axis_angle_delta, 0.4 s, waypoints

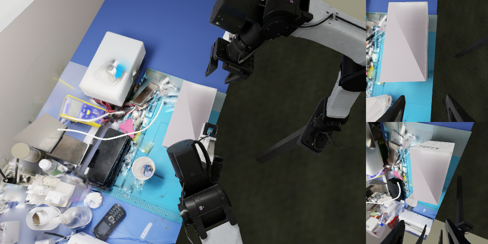R 365 -132 268, 22 33 -92, -88 -33 -33, 55. L 291 58 197, 22 -52 -83, -95 -32 -5, 56. Camera 265 181 867, 17 -25 -95, -83 -56 0

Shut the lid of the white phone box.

right rotation: -0.02 1.00 -0.09 0.1; gripper: 5.5
left position: 0.1 0.7 -0.2; rotation: 0.49 -0.45 0.75 1.6; gripper: 5.5
